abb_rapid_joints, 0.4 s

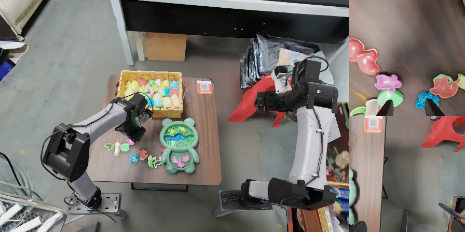R joints -13 77 99 -83 -6 -11, 280 -355 314, 48 0 -88, -2 -100 -1, 92. L joints -30 99 70 -60 3 9, 264 153 71, -2 -4 -100, -63 -78 5, 36. Camera -120 9 933, 49 -3 -87, -3 -100 2
T_ROB_R: MoveAbsJ [-13.3,76.5,98.7,-83.1,-5.9,-10.7], vmax, fine, tool0;
T_ROB_R: g_MoveTo 91.8;
T_ROB_L: MoveAbsJ [-29.9,99.4,70.0,-59.8,3.5,8.8], vmax, fine, tool0;
T_ROB_L: g_MoveTo 35.7;

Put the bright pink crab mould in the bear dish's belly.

T_ROB_R: g_MoveTo 92.0;
T_ROB_L: MoveAbsJ [-25.8,97.9,66.8,-58.5,1.1,9.2], vmax, fine, tool0;
T_ROB_L: g_MoveTo 35.1;
